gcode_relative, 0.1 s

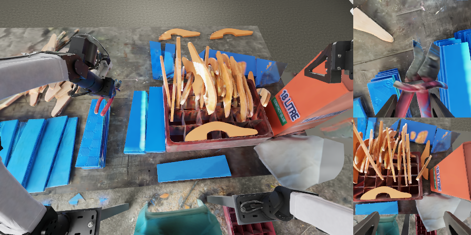R 272 -357 443, 50 -1 -87, -2 -100 0, 92. L 443 217 147, 31 -12 -94, -25 -97 4, 45. Camera 63 2 688, 42 -8 -90, -8 -100 5

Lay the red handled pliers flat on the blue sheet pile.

T2 G91 G1 X-23.9 Y8.7 Z-5.0 A-0.2 B-0.6 C2.5 S0.0
